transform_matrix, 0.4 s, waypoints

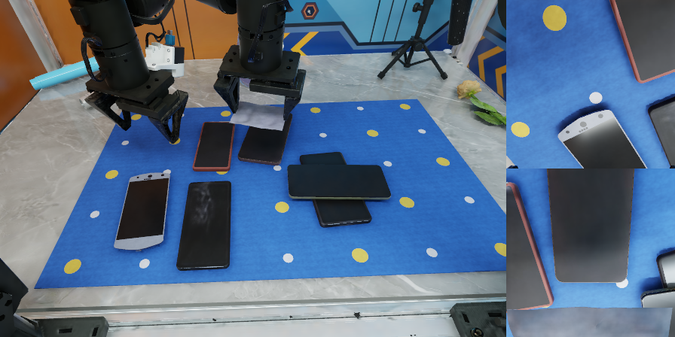R 308 10 116, 14 1 -99, -26 -97 -5, 78. L 285 186 106, 6 -3 -100, -43 -90 0, 89. Camera -108 26 392, 72 0 -70, -3 -100 -3
right matrix: 0.957 -0.256 0.137 0.308 -0.260 -0.966 0.011 0.010 0.130 -0.046 -0.990 0.116; gripper: 0.078
left matrix: 0.902 -0.428 0.065 0.285 -0.427 -0.904 -0.027 0.186 0.070 -0.003 -0.998 0.106; gripper: 0.089

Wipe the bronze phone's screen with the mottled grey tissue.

right matrix: 0.980 -0.144 0.136 0.299 -0.148 -0.989 0.018 -0.020 0.132 -0.038 -0.991 0.109; gripper: 0.067
left matrix: 0.902 -0.427 0.064 0.284 -0.426 -0.904 -0.026 0.186 0.069 -0.004 -0.998 0.106
